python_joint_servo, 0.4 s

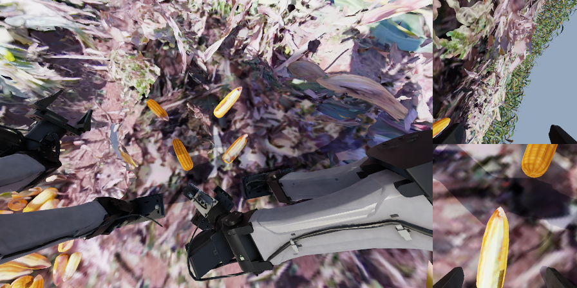R joints 107 79 38 -37 23 64, -12 -3 213, 32 29 -91, 66 -75 -1, 74. L joints 38 94 28 45 59 -98, 354 348 299, 90 -39 -20, 34 34 88, 78. Camera 48 -14 715, 24 -11 -96, -18 -98 7
right.servo_j([1.873, 1.378, 0.667, -0.649, 0.410, 1.115])
right.gripper.move(0.074)
left.servo_j([0.666, 1.635, 0.487, 0.781, 1.037, -1.708])
left.gripper.move(0.078)

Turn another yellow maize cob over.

right.servo_j([2.077, 1.402, 0.672, -0.751, 0.479, 1.406])
right.gripper.move(0.075)
left.gripper.move(0.079)
